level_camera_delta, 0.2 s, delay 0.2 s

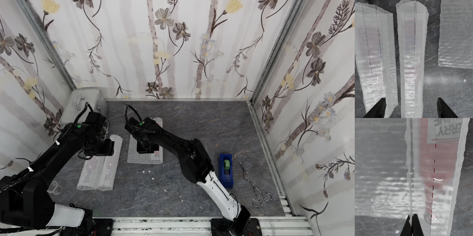R -129 823 457, 1 99 15, 100 -2 6, 3. L -325 749 408, 0 98 21, 100 0 2, 68. Camera 883, 1 77 63, 100 -1 0

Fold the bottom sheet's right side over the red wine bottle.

R498493508504500501498 L500500500500500500499
